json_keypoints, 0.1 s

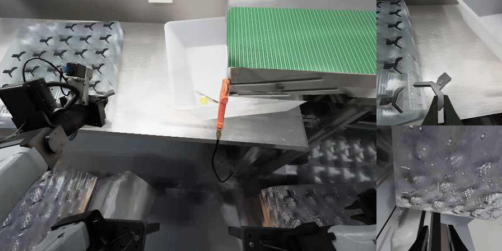R 93 -511 -115, -8 20 -98, -93 -38 0, 26. L 335 264 136, 82 -16 -55, -17 -99 4, 9. Camera 49 2 559, 45 4 -89, 5 -100 -2
{"right": {"points": [102.6, -535.4, 2.0, 114.2, -502.2, -115.0, 71.2, -519.7, -115.0]}, "left": {"points": [237.2, 283.4, 202.8, 332.8, 250.0, 136.8, 337.5, 278.3, 135.6]}}

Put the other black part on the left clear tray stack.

{"right": {"points": [104.5, -534.0, 1.9, 115.9, -500.1, -115.0, 72.8, -517.7, -115.0]}, "left": {"points": [270.0, 309.0, 218.3, 370.7, 316.8, 152.7, 366.5, 338.1, 152.3]}}
